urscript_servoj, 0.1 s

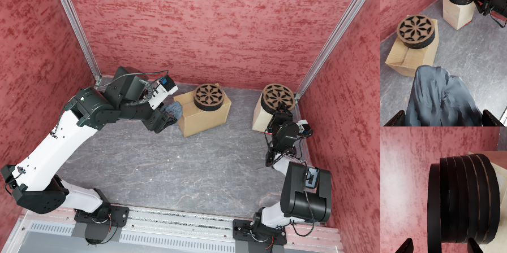R joints -8 87 34 50 -1 90, 440 -365 209, 99 -12 -5, -5 0 -100, 55. L joints -40 78 103 -67 7 5, 247 67 372, 49 -56 -67, -75 -66 0, 74. Camera -159 -31 904, 56 3 -83, 10 -99 3
servoj([-0.1421, 1.5206, 0.6014, 0.8698, -0.0189, 1.5674]) # right
rq_move(109) # right
servoj([-0.7027, 1.3587, 1.8055, -1.1727, 0.1175, 0.0941]) # left
rq_move(60) # left

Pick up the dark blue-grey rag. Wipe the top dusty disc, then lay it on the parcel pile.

servoj([-0.1399, 1.5503, 0.6017, 0.9322, -0.0170, 1.5811]) # right
rq_move(112) # right
servoj([-0.6943, 1.3775, 1.8414, -1.2279, 0.1339, 0.1138]) # left
rq_move(169) # left
